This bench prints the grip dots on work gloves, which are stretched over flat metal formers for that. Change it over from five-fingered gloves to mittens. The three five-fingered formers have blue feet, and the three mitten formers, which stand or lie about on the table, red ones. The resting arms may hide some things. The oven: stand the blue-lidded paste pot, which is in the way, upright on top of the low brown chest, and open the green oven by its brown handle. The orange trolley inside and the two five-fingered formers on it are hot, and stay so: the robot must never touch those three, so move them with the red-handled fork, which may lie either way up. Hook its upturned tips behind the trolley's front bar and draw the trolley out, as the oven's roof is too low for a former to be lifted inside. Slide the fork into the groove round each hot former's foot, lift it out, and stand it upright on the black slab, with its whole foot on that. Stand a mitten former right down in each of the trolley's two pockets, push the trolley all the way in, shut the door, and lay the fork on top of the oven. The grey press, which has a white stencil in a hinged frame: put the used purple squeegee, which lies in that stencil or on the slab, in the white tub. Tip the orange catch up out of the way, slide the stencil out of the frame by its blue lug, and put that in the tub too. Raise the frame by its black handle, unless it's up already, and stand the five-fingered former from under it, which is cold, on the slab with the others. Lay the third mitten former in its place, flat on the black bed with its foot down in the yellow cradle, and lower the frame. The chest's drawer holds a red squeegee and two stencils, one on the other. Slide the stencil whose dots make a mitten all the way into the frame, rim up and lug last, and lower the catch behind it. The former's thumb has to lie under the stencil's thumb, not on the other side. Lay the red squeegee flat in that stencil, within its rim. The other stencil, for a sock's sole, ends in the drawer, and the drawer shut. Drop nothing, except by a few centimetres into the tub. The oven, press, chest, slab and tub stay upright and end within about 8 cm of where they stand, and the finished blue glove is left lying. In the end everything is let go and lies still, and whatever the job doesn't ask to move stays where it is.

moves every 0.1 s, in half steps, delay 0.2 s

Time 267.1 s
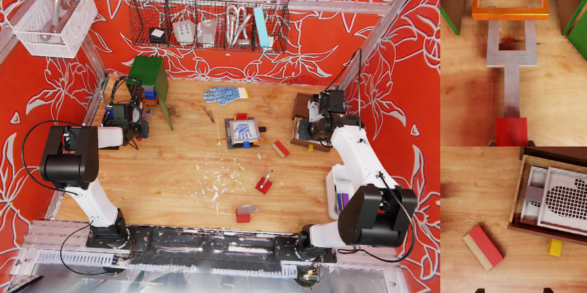C560 R579675369503587550600500494039 L423707396506574567600499492020

L496476475511502499490
L495478460511504499490
L494480449511504499490
L494482443511504499490
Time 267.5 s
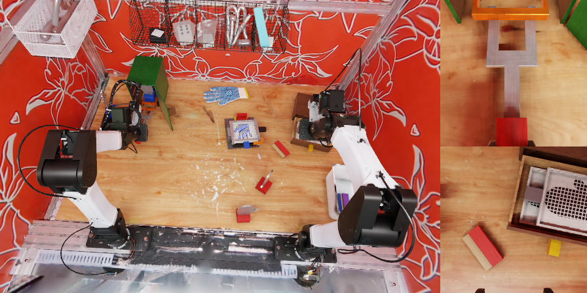C560 R579675369503587550600500494039 L423707392506574567600499492020

L495484441509502499490
L495486441509502499490
L496490439507502498490
L496496433504504499490
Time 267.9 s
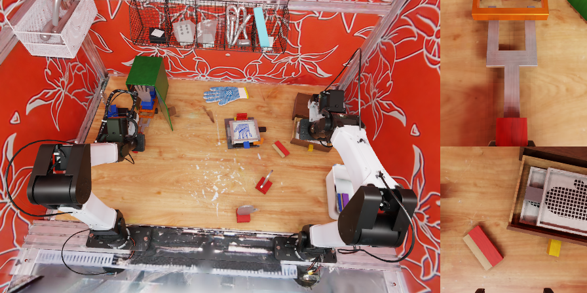C560 R579675369503587550600500494039 L422707381506574567600499492020

L496504427500504500490
L496506425
L497508423496504499490
L495506428499502497490
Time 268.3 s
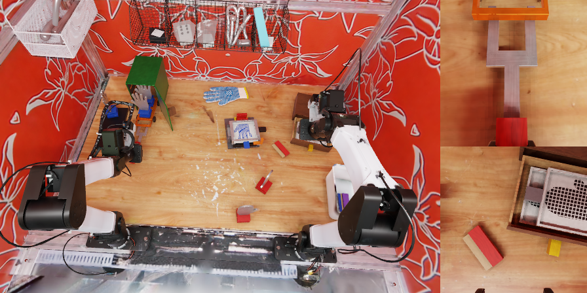C560 R579675369503587550600500494039 L421707369506574567600499492020

L496502433501502498490
L497502454
L498502476
L499500497
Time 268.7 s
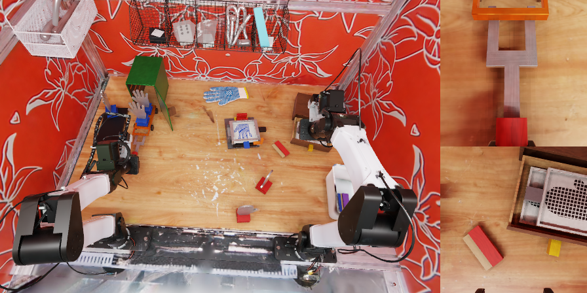C560 R579675369503587550600500494039 L420708358506574567600499492020

L499498504500500500490
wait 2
L499494521506500500490
L500488536513498500490
L500486536513498500490
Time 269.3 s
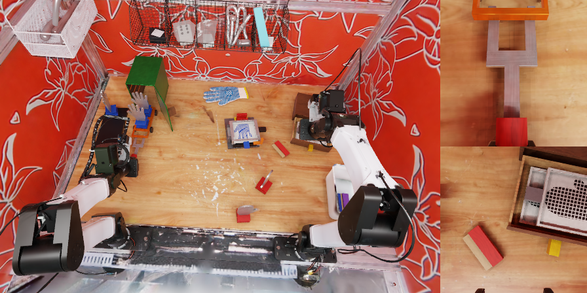C560 R579675369503587550600500494039 L420708357506574568600499492020

L500498525508498501490
L501506515
L502510511504500499490
L504516501500500500490
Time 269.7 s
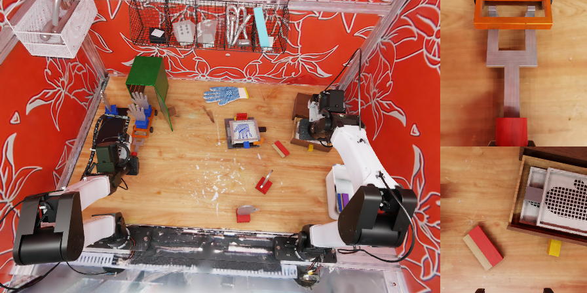C560 R579675369503587550600500494039 L419708360506572569600499492020

L504520495
L504524489494500500490
L503530484492500499490
L504530482492500499490
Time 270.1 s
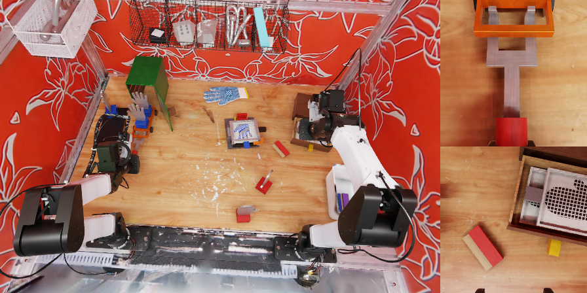C560 R579675369503587550600500494039 L419709362506571571600500492020

L504528482492500499490
L503524484492500499490
L503516486494500500490
L500514487494502500490
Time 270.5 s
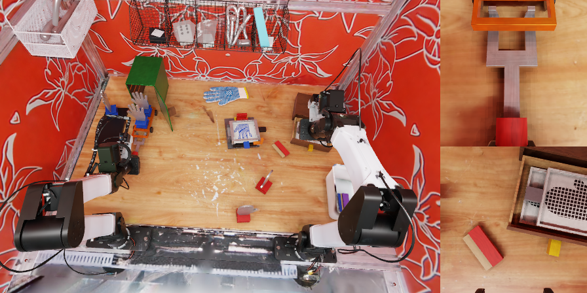C560 R579675369503587550600500494039 L419710361506571570600500492020

L502514488494502500490
L502514488494500500490
L502514488494502500490
L499514489494500500490
L500514487494500500490
L502514488494502500490
L502514488494500500490
L502514488494500500490
L502514488494500500490
L500514487494500500490
L499514489494500500490
L499514489494500500490
L502514488494500500490
L502512494
L502512501494502498490
L504510506496504499490
L504506508
L505500510
L505496510
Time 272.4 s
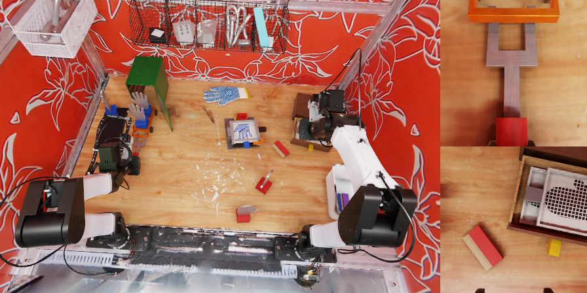C560 R579675369503587550600500494039 L419712361506573568600499492020

L503500503500502500490
L503502499
L501504498
L501504498
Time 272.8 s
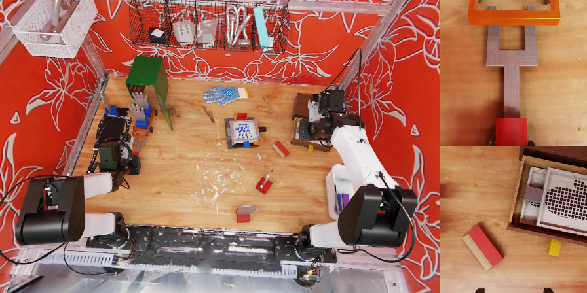C560 R579675369503587550600500494039 L419712361506573568600499492020

L503502499
L503504497
L503504497
L503504497
L503504497
L503504497
L501504496
L501504498
L501504498
L503504497
L501504496
L502510475494502500490
L503518454490504499490
L506522441488504498490
L505524436486504497490
L502524433486502497490
L500522428486502497490
L499504447490502499490
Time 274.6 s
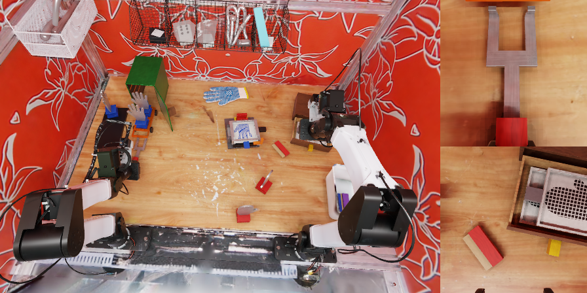C560 R579675369503587550600500494040 L420712355507574567600499491020

L500488468492502497490
L503482480492502497490
L501478484491500497490
L501472490492500497490
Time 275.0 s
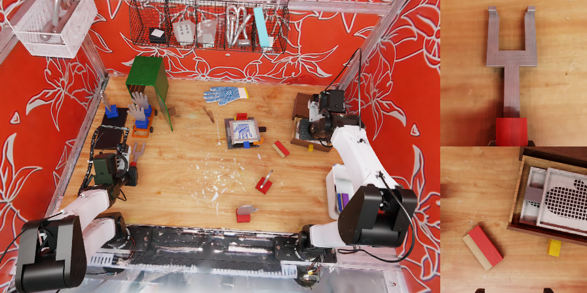C560 R579675369503587550600500494040 L419711350507574567600499491020

L501468490494500498490
L500464494496500499490
L499460497498500499490
L499460516503498499490
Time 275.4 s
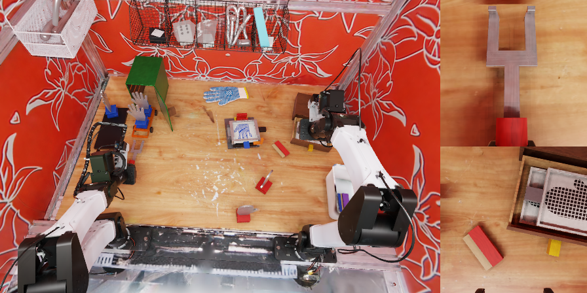C560 R579675369503587550600500494040 L419706350507573568600499491020

L497462533506496500490
L500476544506496500490
L499484551506496500490
L498486542506498500490
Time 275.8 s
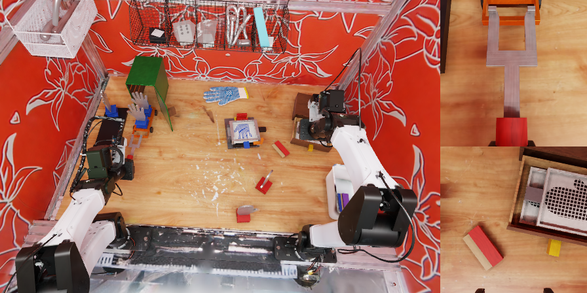C560 R579675369503587550600500494040 L419700352507572570600500491020

L499486540506498500490
L499482540508498501490
L501486539506498500490
L502490532
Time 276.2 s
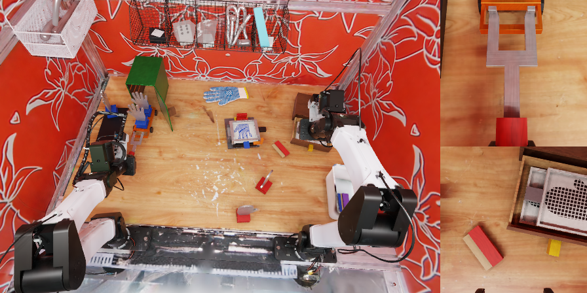C560 R579675369503587550600500494040 L419701357507573568600499491020

L502490530504498499490
L499490527
L500490525502498501490
L501492522
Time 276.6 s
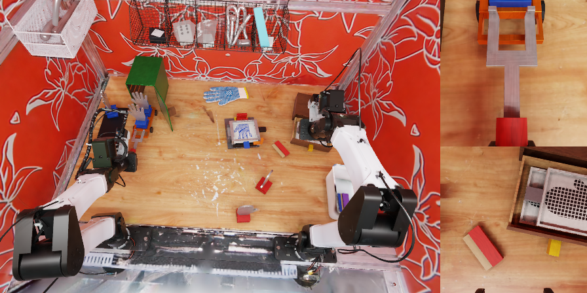C560 R579675369503587550600500494040 L420702360507573568600499491020

L502492518
L502492513
L499492508500498500490
L499494504
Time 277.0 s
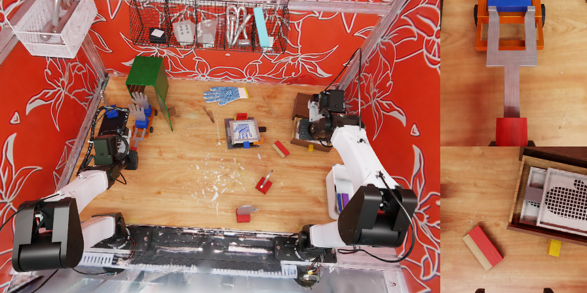C560 R579675369503587550600500494040 L420702362507573568600499491020

L499496504
L499496504
L499496504
L499496504
L499496504
L499496504
L499496504
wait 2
